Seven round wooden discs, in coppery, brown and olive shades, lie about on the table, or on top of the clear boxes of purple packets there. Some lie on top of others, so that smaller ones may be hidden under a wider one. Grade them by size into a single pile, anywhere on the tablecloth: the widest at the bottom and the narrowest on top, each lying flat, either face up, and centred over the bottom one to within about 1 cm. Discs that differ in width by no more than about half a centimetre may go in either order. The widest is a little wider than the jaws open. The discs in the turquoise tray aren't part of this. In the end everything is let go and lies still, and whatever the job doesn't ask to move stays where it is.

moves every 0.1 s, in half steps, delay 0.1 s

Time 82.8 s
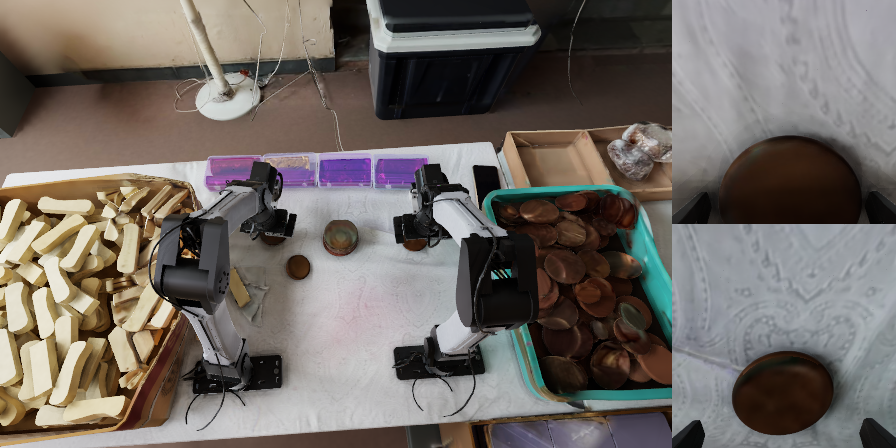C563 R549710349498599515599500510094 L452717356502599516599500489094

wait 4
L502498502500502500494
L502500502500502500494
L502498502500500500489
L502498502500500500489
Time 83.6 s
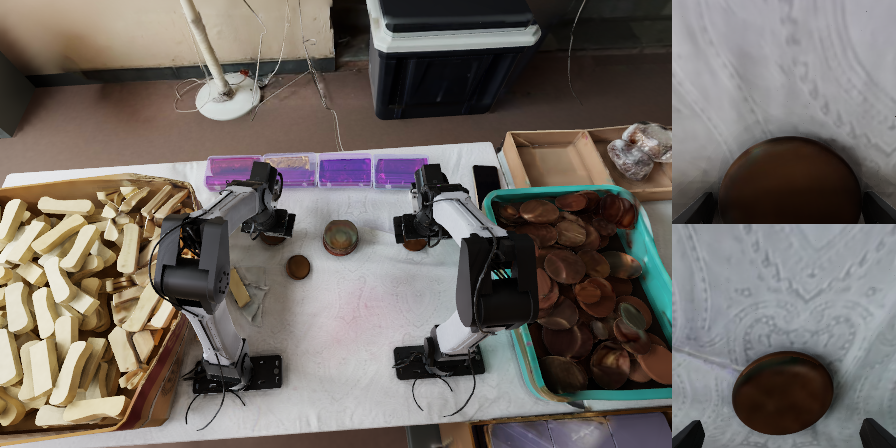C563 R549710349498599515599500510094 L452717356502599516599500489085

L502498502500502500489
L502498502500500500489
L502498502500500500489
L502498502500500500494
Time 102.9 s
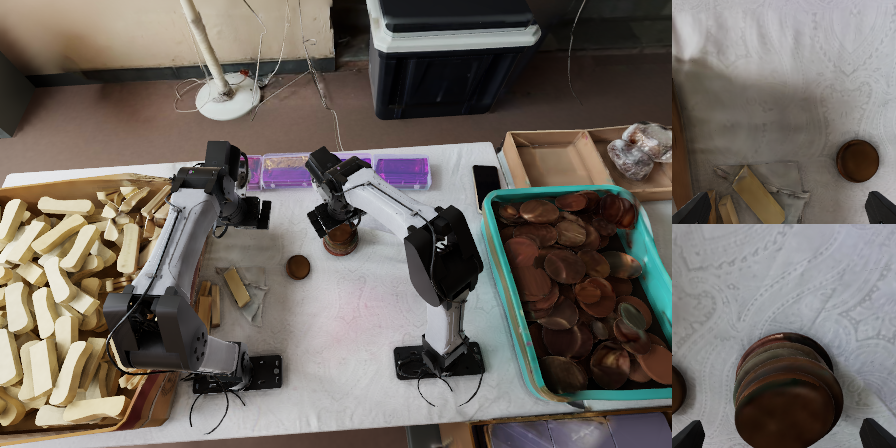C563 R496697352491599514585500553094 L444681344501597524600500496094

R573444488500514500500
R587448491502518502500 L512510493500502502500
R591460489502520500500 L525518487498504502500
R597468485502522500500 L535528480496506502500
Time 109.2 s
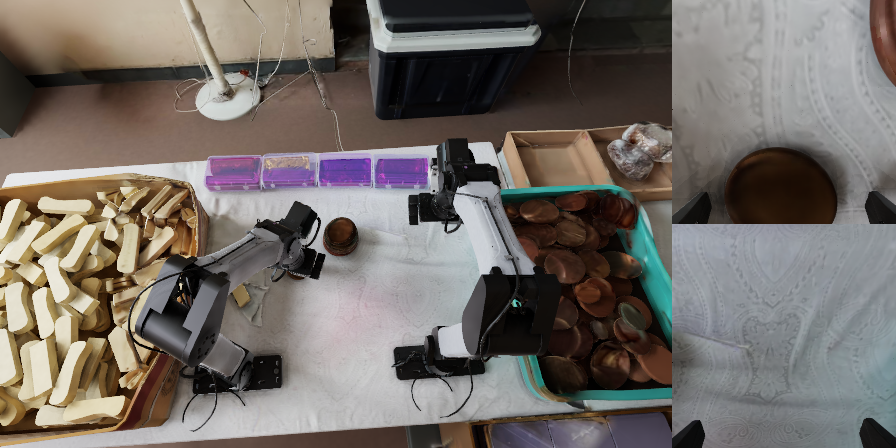C563 R554686350500597524600500502094 L472716330505599516597499475094

L494506500
L494506498
L494506498
L494506498
L494506498
L494506498
L494506498
L496504500
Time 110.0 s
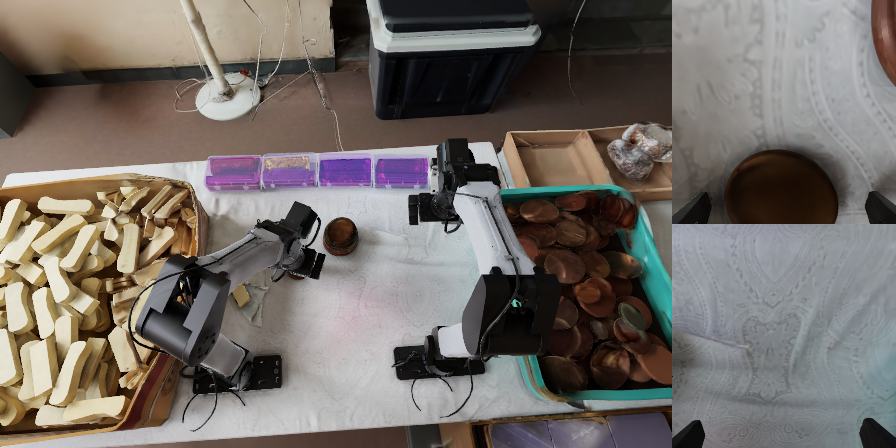C563 R554686350500597524600500502094 L472717330505599516597499475094

hold
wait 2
L498500502500500500494
L498500502500500500494
L498500502500500500489
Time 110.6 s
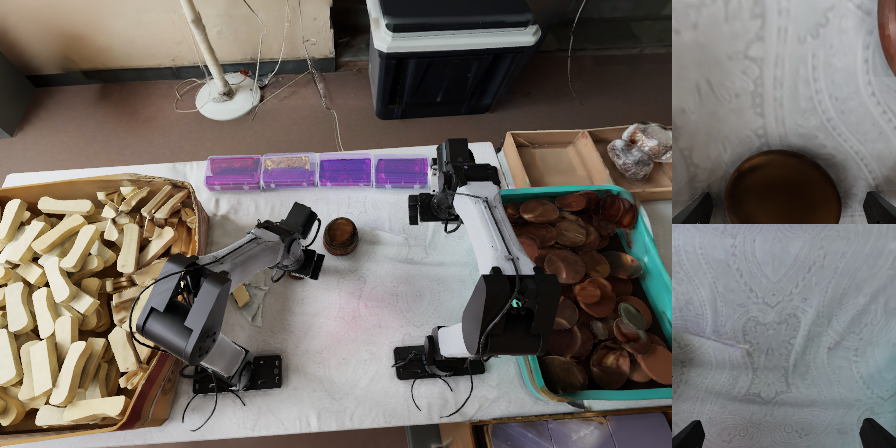C563 R554686350500597524600500502094 L471717330504599515597500476090

L498500500500500500489
L498500502500500500489
L498500500500500500489
L498500500500500500489
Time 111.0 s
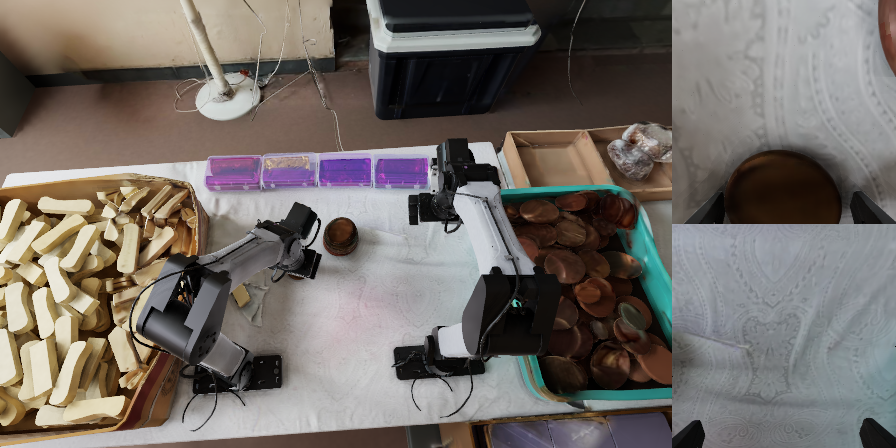C563 R554686350500597524600500502094 L471717330504599515597500476074

L498500500500500500489
L498500500500500500489
L500498500500500500489
L500500500500500500494
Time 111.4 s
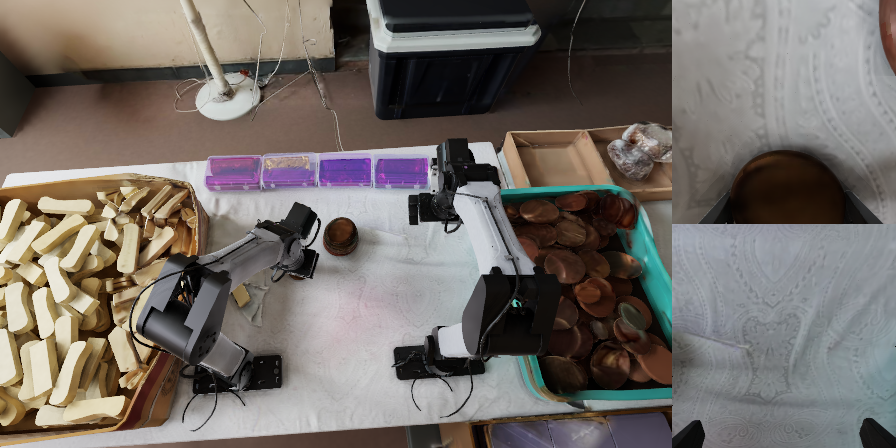C563 R554686350500597524600500502094 L471717330504599515597500476064

L500500500500500500494
L500470502500502500494
L502440502500506500504
L517400515500514500500
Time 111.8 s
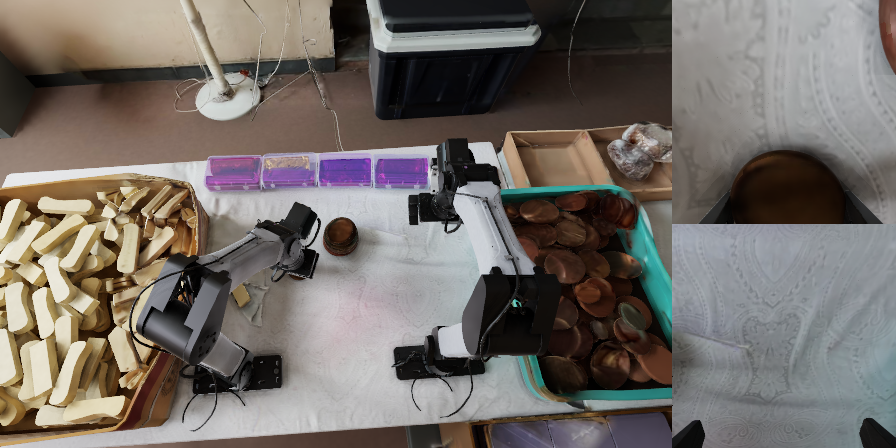C563 R554686350500597524600500502094 L471716329503599514597500475064

L535368528502522498500
L552382535502526498500
L559416527498526500500
L563452515490526503500
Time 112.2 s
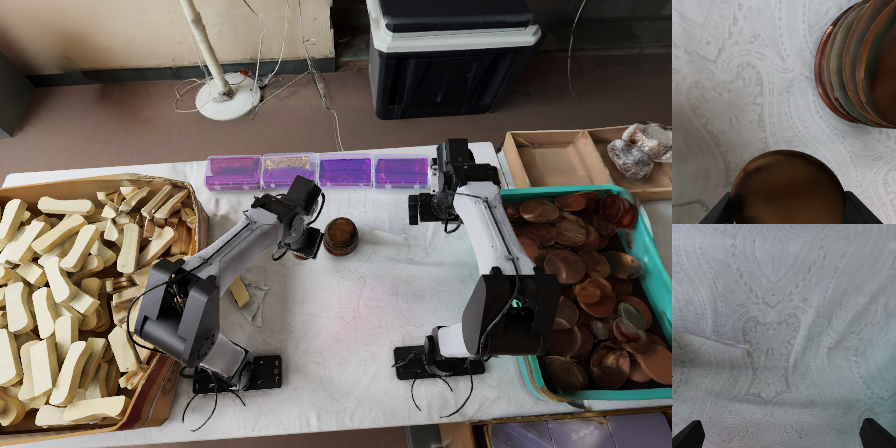C563 R554686350500597524600500502094 L476699338507598520595500468064

L544480502488520503500
L550484511490518501500
L557484521494518500500
L574482534496522500500
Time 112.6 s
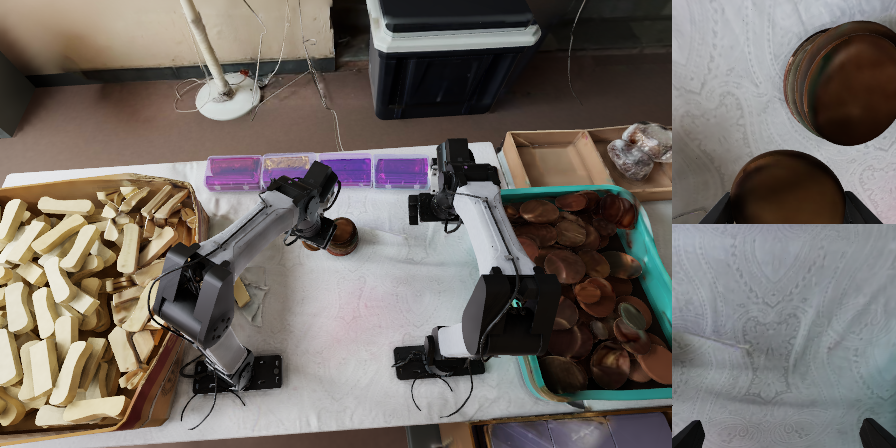C563 R554686350500597524600500502094 L484696343505599515591502458064

L563486525498518498500
L551496515496516498500
L542502510496514498500
L543506512496514498500
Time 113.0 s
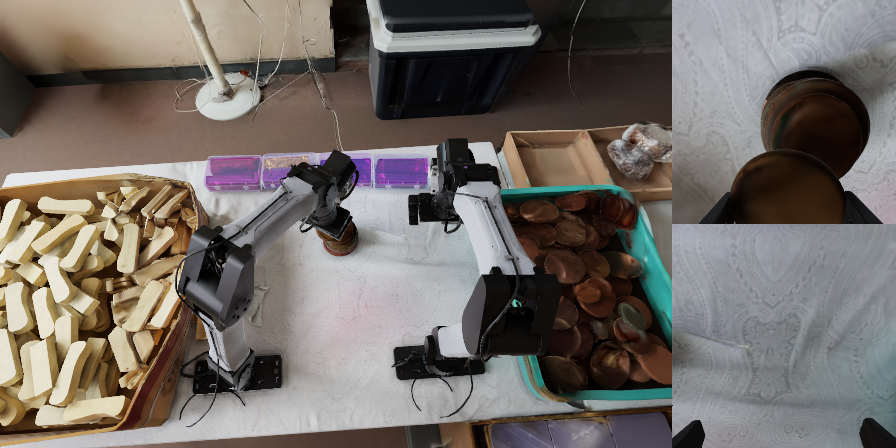C563 R554686350500597524600500502094 L492696349506599515587502452064

L544506510498514496500
L540502506498512496500
L536498506498510494500
L532498506500508494500
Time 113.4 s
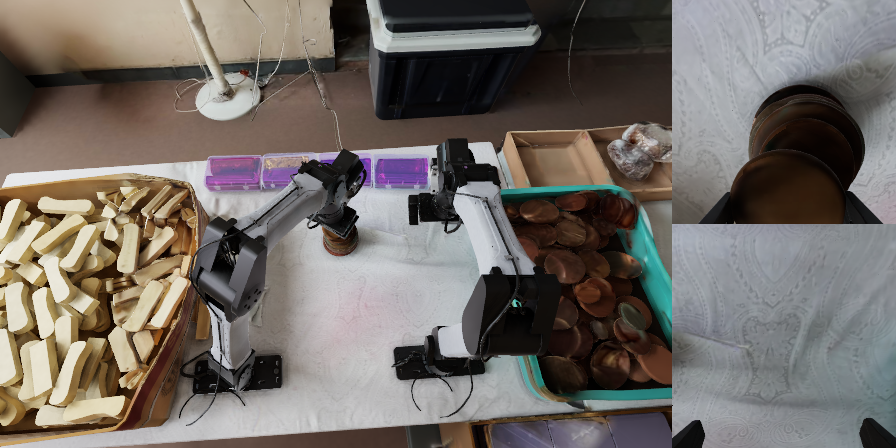C563 R554686350500597524600500502094 L495699351506599514585502448064

L526504501500506494500
L522506497500506494500
L522510497500506494500
L518510493498504496500
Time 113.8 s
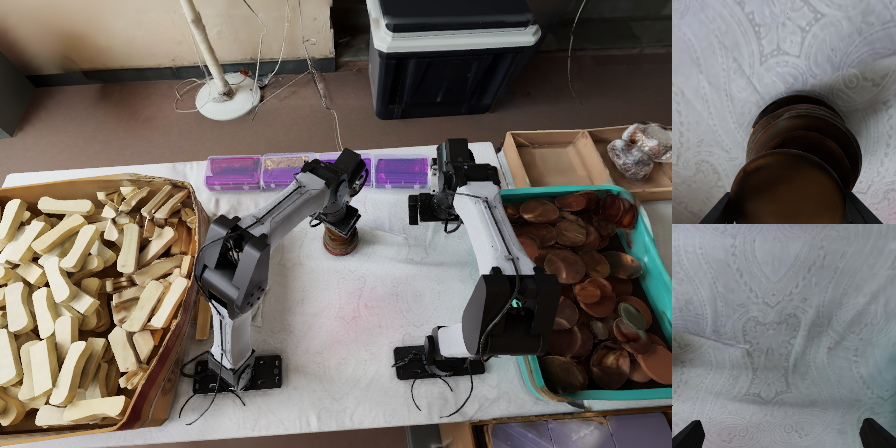C563 R554686350500597524600500502094 L496699352506599514585502447064

L519508491498504496500
L518506493498504496500
L519504491496504496500
L517502491496504496500
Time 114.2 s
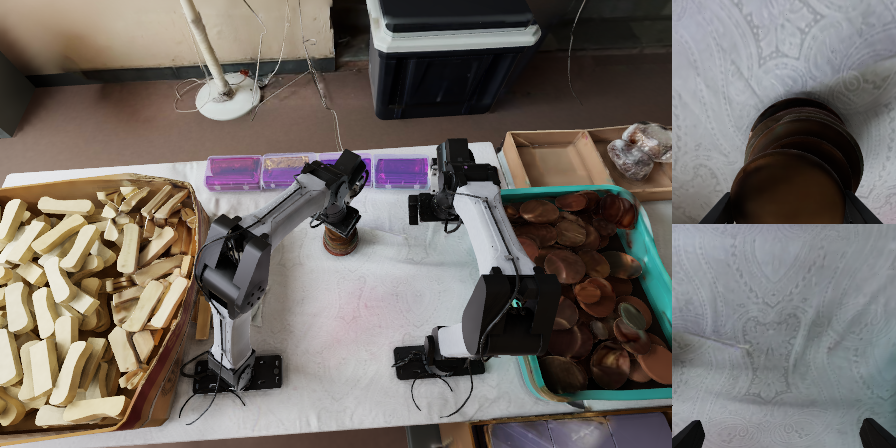C563 R554686350500597524600500502094 L496700352507599515585502447064

L517502491496504496500
L517502491
L517500491
L517500491
L517500491
L517500491
L517502491
L514500493
L510500497
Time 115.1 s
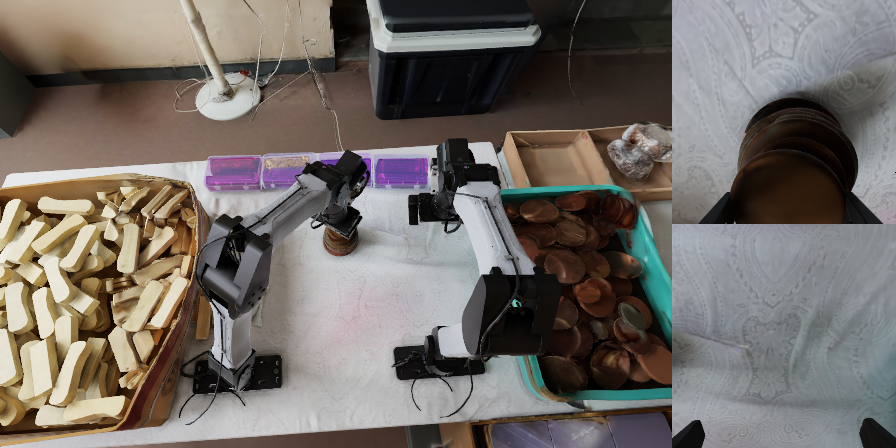C563 R554686350500597524600500502094 L498701351508599513584501446064

L506498498
L506498498
L506498498
L506498498
L504498498
L504498498
L504498500
L504498500
L504498500
L504498500
L504498500
hold
L504500500
L502500500502500500531
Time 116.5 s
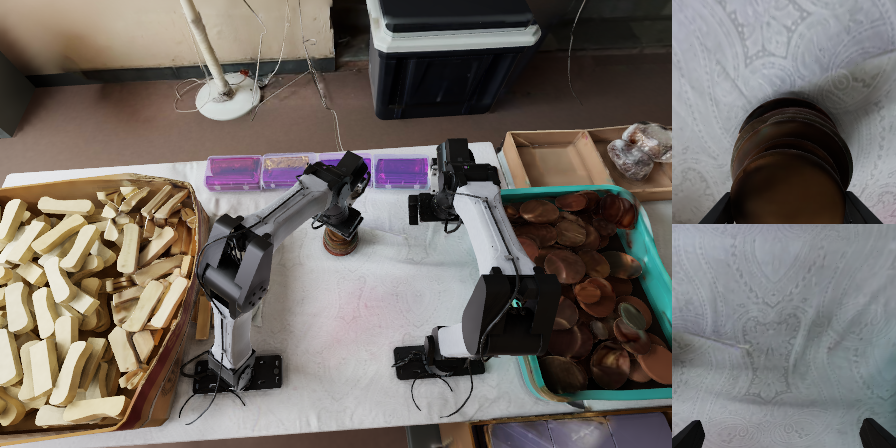C563 R554686350500597524600500502094 L498701351508599513584500446064

L502498500502500500531
L502498502502500500518
hold
hold
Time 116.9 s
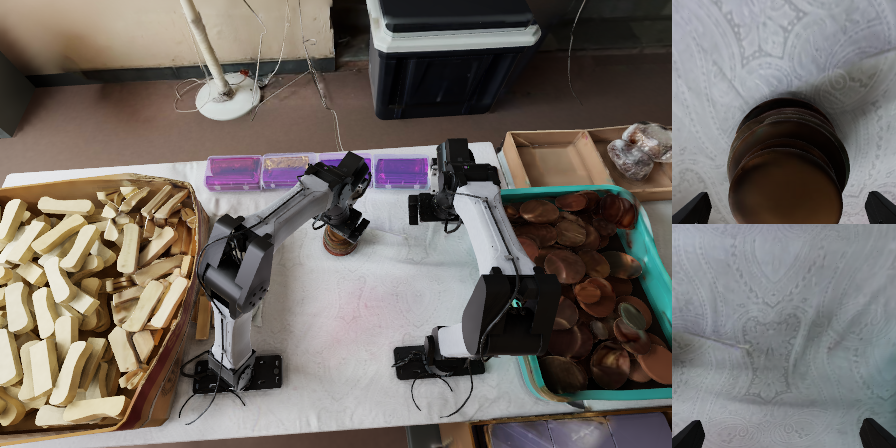C563 R554686350500597524600500502094 L499701350509599513584500445094

hold
L498464502
L496428500
L470400496
L441392487
L411414475
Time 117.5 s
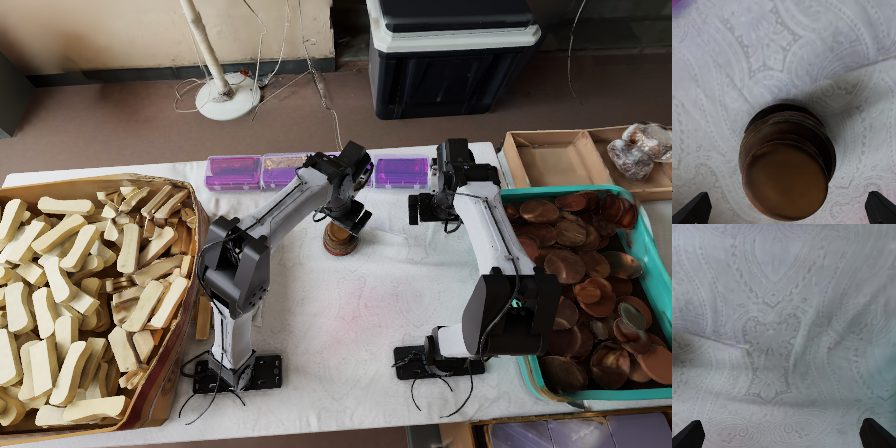C563 R554686350500597524600500502094 L499693352510598515583500444094

L397430476
L405448479
L421468476
L447482477
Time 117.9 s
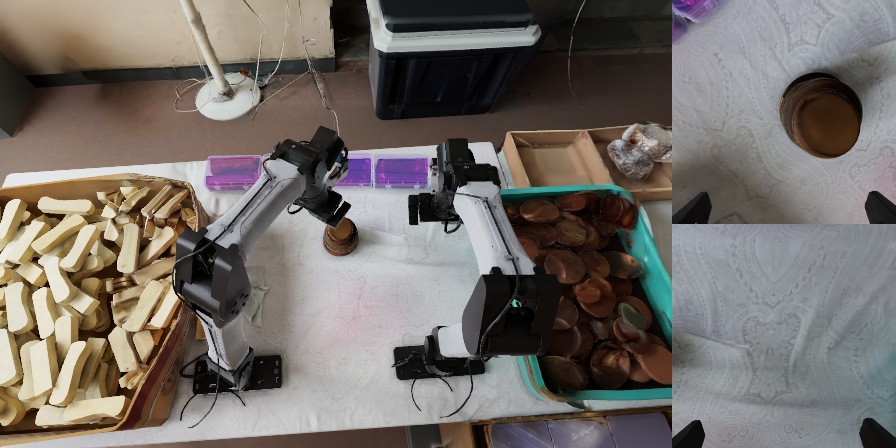C563 R554686350500597524600500502094 L486683351509598515584501446094

L457486480
L461484482
L459482482
L461480484
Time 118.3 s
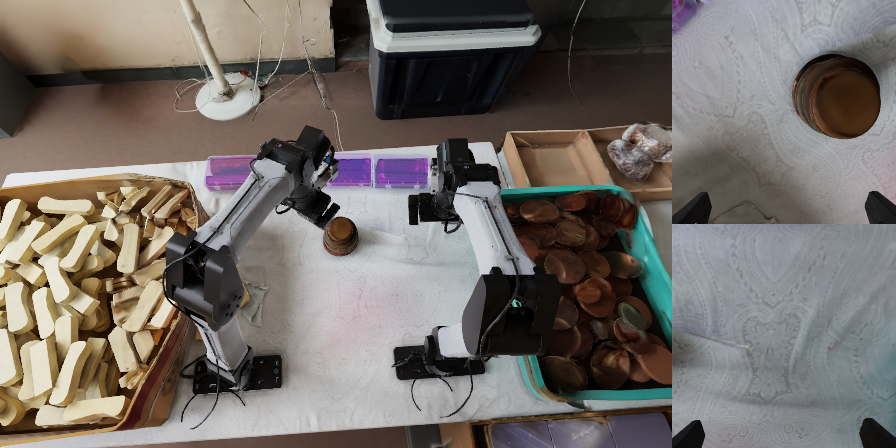C563 R554686350500597524600500502094 L481683350508599513583501445094

L467482484
L469484482
L469484482
L469484484
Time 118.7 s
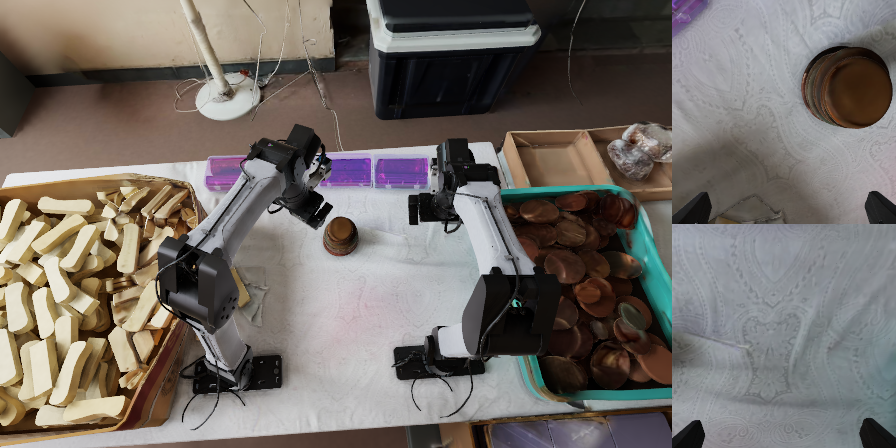C563 R554686350500597524600500502094 L477682350508599513583501444094

L473484485
L481486485
L485488483
L487488485
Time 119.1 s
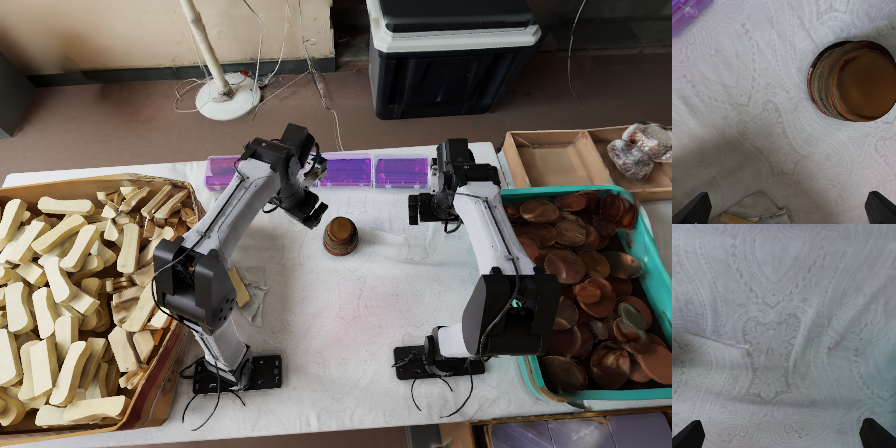C563 R554686350500597524600500502094 L475681349508599513583501444094

L487488485
L487488485
L487488485
L487488485
L489486487
L487486487
L489488489
L490492491
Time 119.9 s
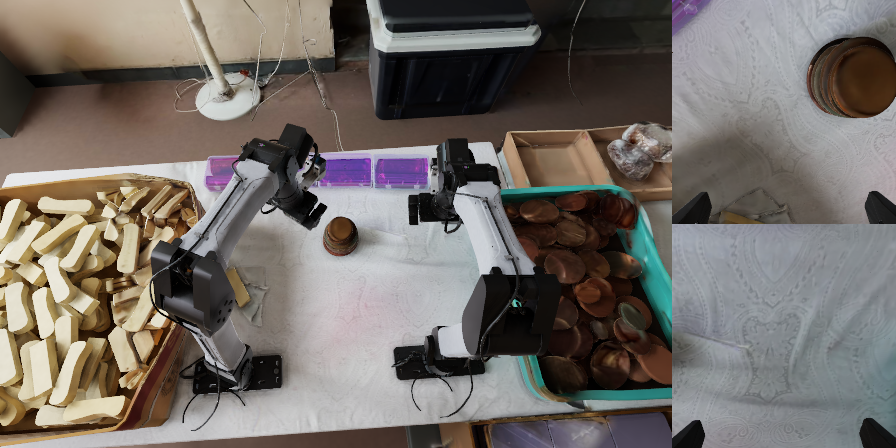C563 R554686350500597524600500502094 L474680349508599513583500444094

L492494492
L492494492
L492494492
L492494492
L492494492
L492494492
L492494492
L496496494
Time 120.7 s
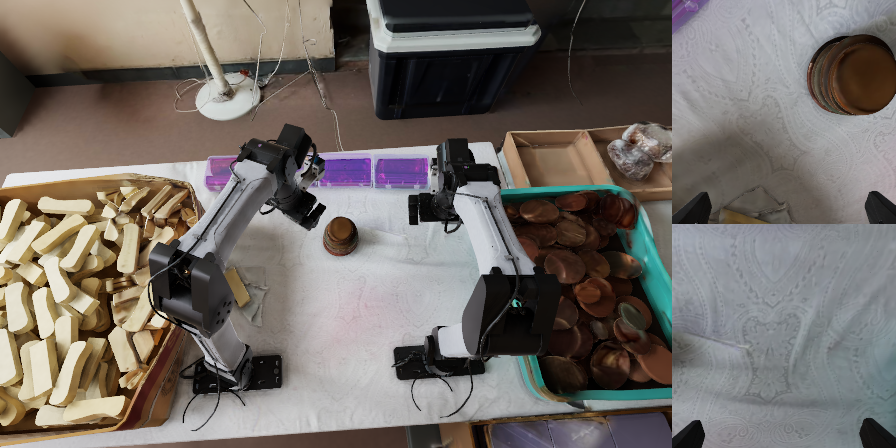C563 R554686350500597524600500502094 L474680348509599513583500445094

L498498498
hold
hold
hold
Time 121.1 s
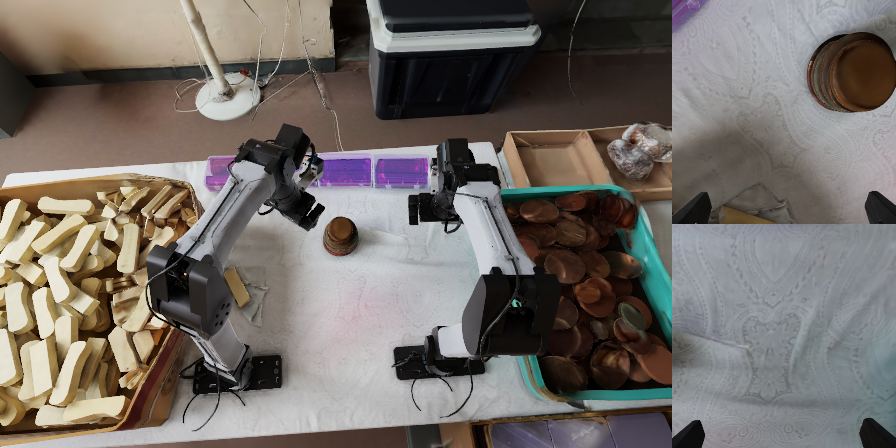C563 R554686350500597524600500502094 L473679348509599513583500445094

hold
hold
hold
hold
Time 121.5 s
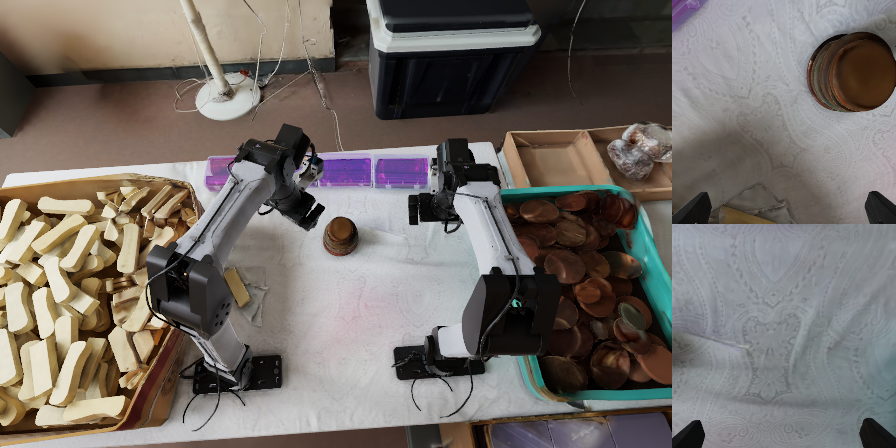C563 R554686350500597524600500502094 L473679347509599513583500445094

hold
hold
hold
hold
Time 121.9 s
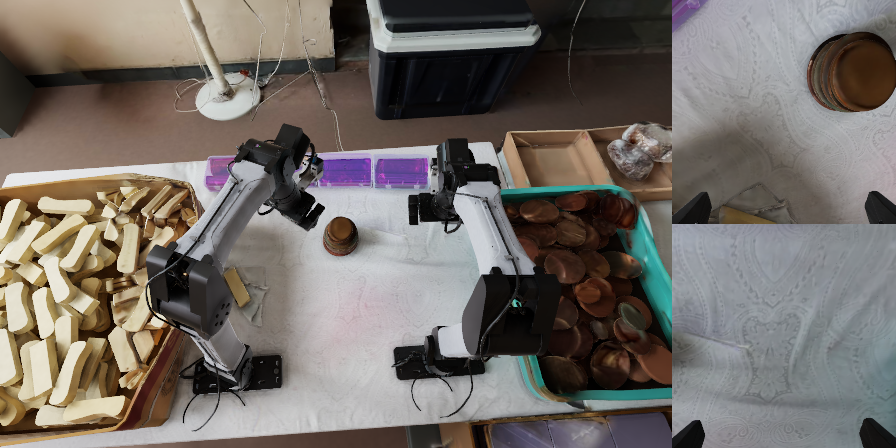C563 R554686350500597524600500502094 L473679347509599513583500445094

hold
hold
hold
hold
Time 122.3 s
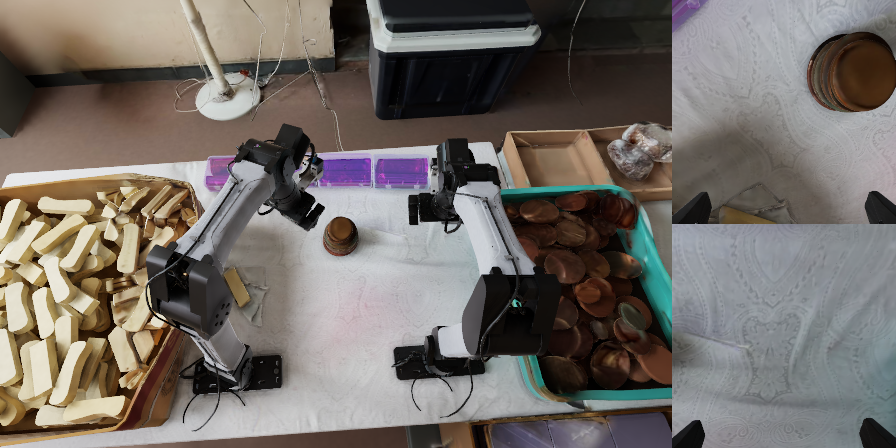C563 R554686350500597524600500502094 L473679347509599513583500445094

done
